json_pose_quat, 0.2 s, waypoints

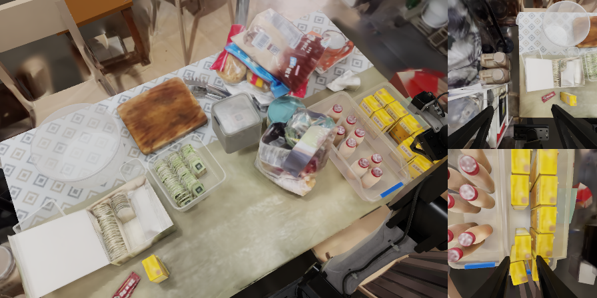R 157 -658 120, 32 -9 -94, 0 -100 9, 42. L 280 291 306, 47 1 -88, 1 -100 -1, 92. Camera 76 -56 828, 38 -21 -90, -48 -88 0
{"right": {"position": [0.157, -0.658, 0.120], "rotation": [0.046, 0.985, 0.009, 0.163], "gripper": 0.042}, "left": {"position": [0.280, 0.291, 0.306], "rotation": [0.004, -0.971, -0.003, -0.241], "gripper": 0.092}}

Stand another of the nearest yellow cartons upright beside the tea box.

{"right": {"position": [0.161, -0.658, 0.115], "rotation": [0.039, 0.983, 0.012, 0.178]}}
